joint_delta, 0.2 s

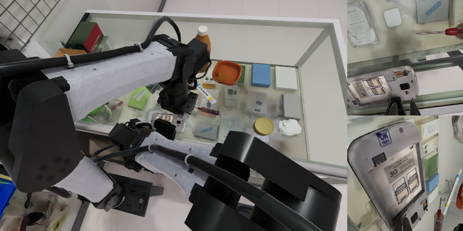R joints 71 118 72 -34 44 -10, 238 101 21, 70 -11 -71, 69 -17 70, 0. L joints -28 103 74 -63 1 -17, 278 80 64, -2 1 -100, -20 -98 0, 11. Camera 59 -1 548, 38 18 -91, 21 -97 -10

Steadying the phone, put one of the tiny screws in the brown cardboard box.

R498501499495483501500 L491500467549501491499
